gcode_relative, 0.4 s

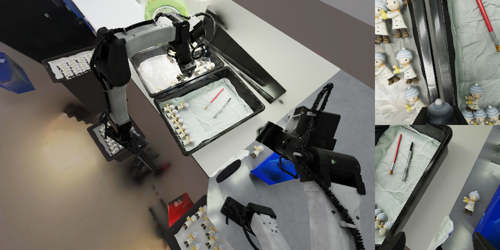R 237 -207 226, 51 30 -81, 10 -95 -29, 70. L 384 204 155, 17 -10 -98, -58 -81 -2, 25. Camera -84 -90 721, 38 24 -90, 54 -84 0

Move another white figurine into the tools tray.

T1 G91 G1 X0.0 Y0.0 Z0.0 A0.0 B0.0 C0.0 S70.2
T2 G91 G1 X40.7 Y43.2 Z-6.6 A-0.2 B-0.1 C3.4 S15.4
